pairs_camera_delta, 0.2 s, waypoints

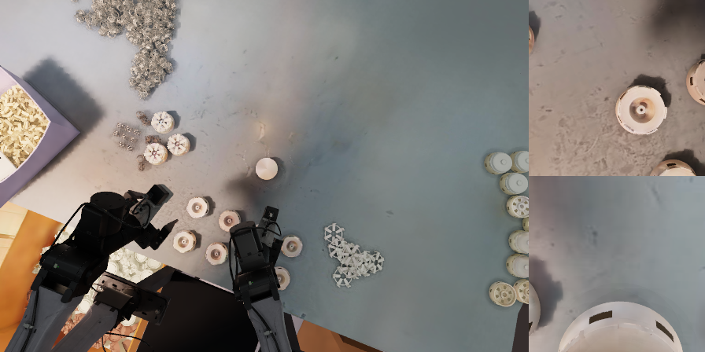R -12 166 817, 5 -20 98, 95 32 2, 62. L -249 83 725, 36 -26 89, 72 68 -10, 85. Camera 897, 0 -10 -99

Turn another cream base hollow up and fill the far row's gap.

R: position x=+5 y=-1 z=+45 rotation rx=+5.0 ry=+5.1 rz=-3.2 grip=-11 | L: position x=-6 y=+8 z=-4 rotation rx=-0.8 ry=-0.9 rz=+1.5 grip=+1
